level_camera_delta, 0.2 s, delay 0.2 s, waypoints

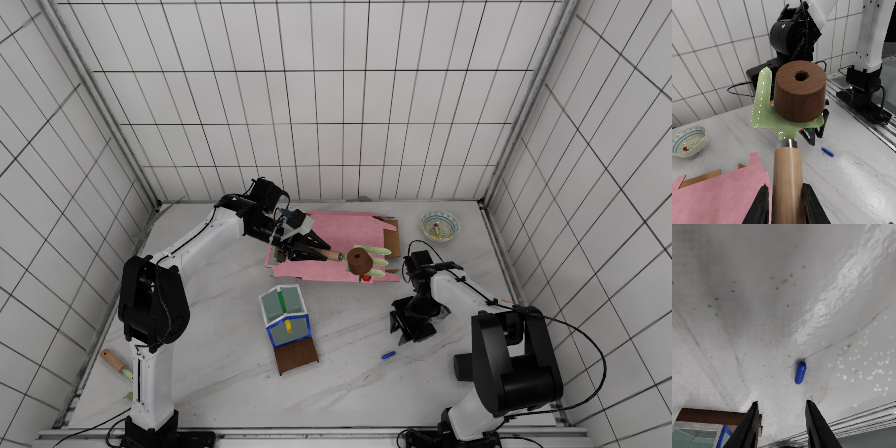R 146 837 364, -31 95 -9, 42 5 -91, 31. L -39 649 479, 93 25 -26, -30 12 -95, 23. Camera 898, -1 75 66, 100 1 0

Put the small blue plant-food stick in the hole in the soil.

R498501480493505500501 L500500500500499500477
